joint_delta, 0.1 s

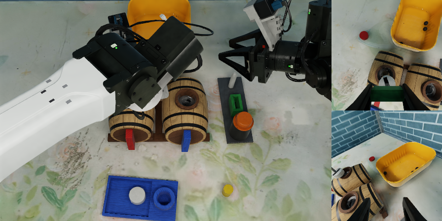R joints 7 103 65 3 -53 -15, 438 -123 173, 40 84 -35, 83 -50 -23, 48. L joints -46 106 96 -62 -32 -58, 350 71 191, 56 18 -81, 29 -96 -1, 44. Camera 11 4 730, 46 0 -89, 0 -100 0

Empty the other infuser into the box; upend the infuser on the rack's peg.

R500500500500500500501 L503495504499496498456
